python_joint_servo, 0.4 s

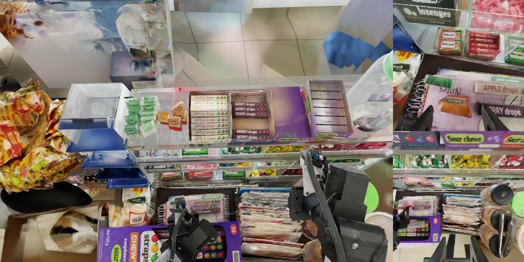R joints -14 77 99 -83 -6 -12, 276 -257 460, 50 0 -87, 0 -100 0, 27. L joints -49 100 32 7 -36 -47, 282 38 141, 71 9 -70, 14 -99 1, 56. Camera 140 -11 1132, 41 -1 -91, -3 -100 -1
right.servo_j([-0.245, 1.343, 1.725, -1.454, -0.111, -0.211])
right.gripper.move(0.027)
left.servo_j([-0.862, 1.739, 0.556, 0.119, -0.630, -0.823])
left.gripper.move(0.056)

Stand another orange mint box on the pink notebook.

left.servo_j([-0.870, 1.508, 0.623, -0.123, -0.634, -0.832])
left.gripper.move(0.057)
